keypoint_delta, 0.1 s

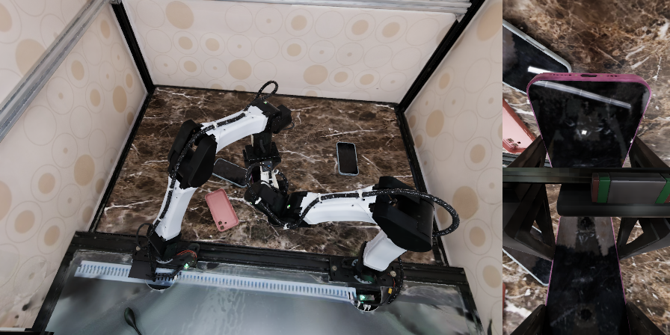R 56 767 419, -14 57 81, 98 -1 18, 71. L 44 767 485, 0 99 -11, 98 2 18, 71. Camera 858, 1 84 53, 100 -2 0

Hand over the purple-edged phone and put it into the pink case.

R500500500511500502489500498 L500500500485500497514500503
